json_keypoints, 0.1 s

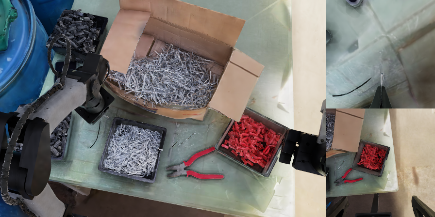R 273 -276 316, 45 -1 -89, -1 -100 0, 93. L 339 238 41, 10 3 -99, 88 -47 8, 3. Camera 51 -32 896, 37 9 -92, 24 -97 0
{"right": {"points": [219.3, -275.2, 422.9, 273.8, -219.3, 315.6, 272.6, -332.4, 315.7]}, "left": {"points": [326.9, 234.8, 160.0, 349.0, 232.5, 41.5, 329.0, 243.2, 39.7]}}

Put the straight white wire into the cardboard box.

{"right": {"points": [219.3, -275.1, 423.0, 273.7, -219.0, 315.8, 272.6, -332.2, 315.7]}, "left": {"points": [339.0, 207.8, 238.4, 372.2, 210.8, 122.7, 356.6, 224.3, 120.4]}}
